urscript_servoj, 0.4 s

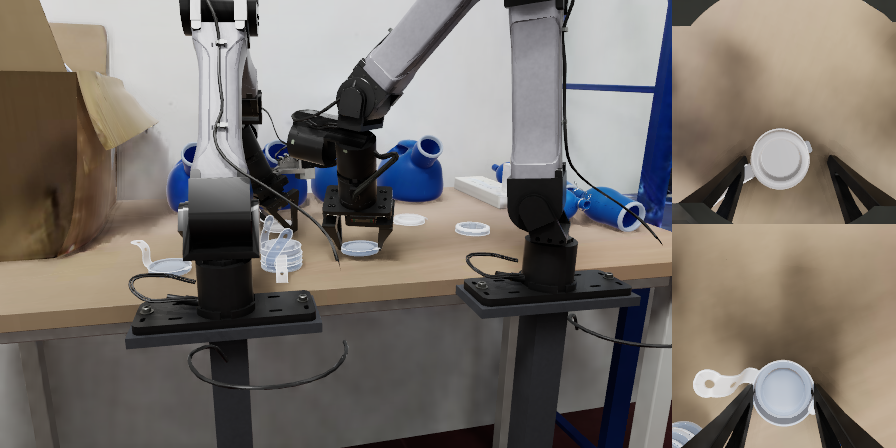R joints 53 95 48 -33 25 69, 224 -6 23, 42 -13 -90, -30 -95 0, 60. L joints -4 118 77 -38 23 60, 403 110 16, 13 -40 -91, -92 -40 4, 89. Camera -577 173 276, 95 -17 -26, -17 -98 0
servoj([0.9334, 1.6554, 0.8350, -0.5767, 0.4389, 1.2016]) # right
rq_move(88) # right
servoj([-0.0711, 2.0549, 1.3471, -0.6712, 0.4072, 1.0412]) # left
rq_move(7) # left

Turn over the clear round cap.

servoj([0.9262, 1.6636, 0.8287, -0.5753, 0.4329, 1.2022]) # right
rq_move(119) # right
servoj([-0.0711, 2.0595, 1.3471, -0.6523, 0.4075, 1.0397]) # left
rq_move(116) # left
